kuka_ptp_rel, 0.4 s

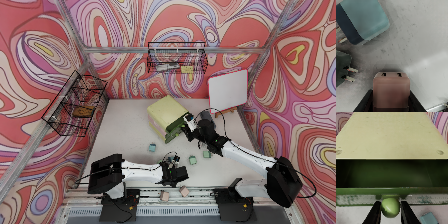R joints 37 76 46 3 -2 -2, 326 -48 191, 69 57 -45, 64 -77 0, 24. L joints -78 90 47 -37 -15 -49, 98 37 22, 29 -10 -95, -46 -89 -5, 41. Camera -129 53 883, 64 0 -77, -1 -100 0

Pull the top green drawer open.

R: PTP_REL {A1 -0.76, A2 -11.80, A3 -6.49, A4 -5.64, A5 -0.48, A6 -0.19}
R: GRIP(11.8)
L: PTP_REL {A1 -1.54, A2 -0.44, A3 0.09, A4 -0.54, A5 0.30, A6 1.00}
L: GRIP(28.3)
